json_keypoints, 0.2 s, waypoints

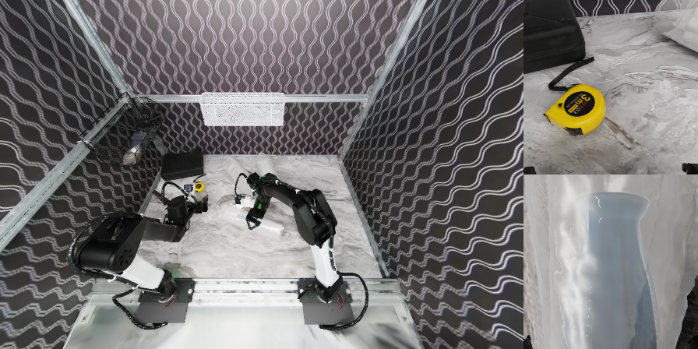R 276 -25 50, -27 29 -92, 89 -29 -35, 94. L 391 266 66, 92 -6 -40, -7 -100 -2, 94. Camera -55 -60 800, 63 0 -78, 0 -100 0
{"right": {"points": [307.9, -60.1, 160.1, 224.8, -8.5, 70.0, 326.6, -42.0, 29.8]}, "left": {"points": [280.8, 272.9, 114.1, 386.6, 209.1, 65.0, 394.7, 323.2, 67.6]}}

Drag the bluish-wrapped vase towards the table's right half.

{"right": {"points": [305.1, -54.9, 149.7, 222.4, -3.2, 59.4, 324.5, -35.8, 19.6]}, "left": {"points": [280.8, 272.9, 114.2, 386.6, 209.1, 65.0, 394.8, 323.2, 67.6]}}
